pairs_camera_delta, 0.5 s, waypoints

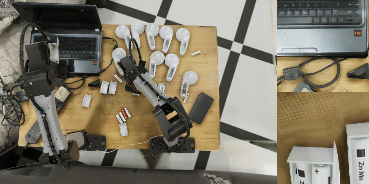R -3 -11 1254, 1 21 98, 98 19 -5, 10. L -289 -102 998, -1 -29 96, 100 3 2, 93. Camera 1263, 0 -20 -98

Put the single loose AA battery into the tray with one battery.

R: position x=-1 y=-1 z=+1 rotation rx=+0.4 ry=-0.2 rz=-0.3 grip=-5 | L: position x=+0 y=+0 z=+0
